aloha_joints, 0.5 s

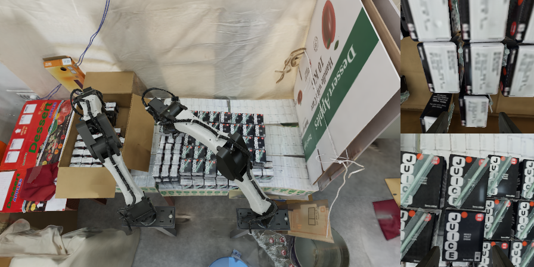R joints 52 131 123 -69 21 46, 355 122 194, 42 -5 -91, 4 -100 8, 54. L joints 30 135 110 -66 1 -62, 391 455 89, 0 -2 -100, 100 3 0, 52. Camera -124 21 1041, 47 1 -88, 2 -100 0
[0.531, 2.351, 1.917, -1.146, 0.023, -1.074, 0.56, 0.904, 2.281, 2.146, -1.201, 0.373, 0.808, 0.57]

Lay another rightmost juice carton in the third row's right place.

[0.520, 2.386, 1.885, -1.089, -0.003, -1.085, 0.57, 0.905, 2.298, 2.174, -1.223, 0.374, 0.820, 0.56]
